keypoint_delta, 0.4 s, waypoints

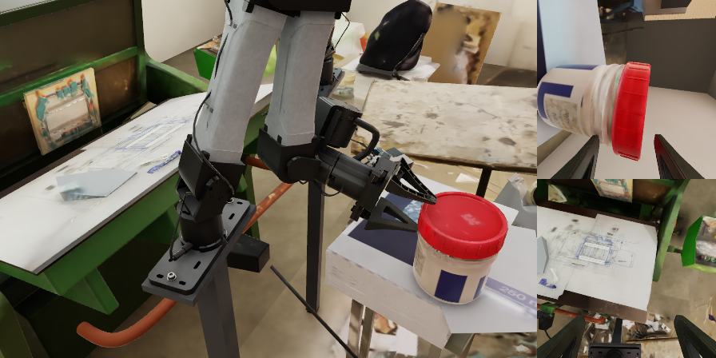R -126 144 1191, -44 88 18, 35 -1 94, 92. L 210 420 496, 85 27 -45, 25 -96 -10, 59. Camera 559, -2 58 82, 100 4 0

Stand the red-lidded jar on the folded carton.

R500500500 L501500500499505502501495501
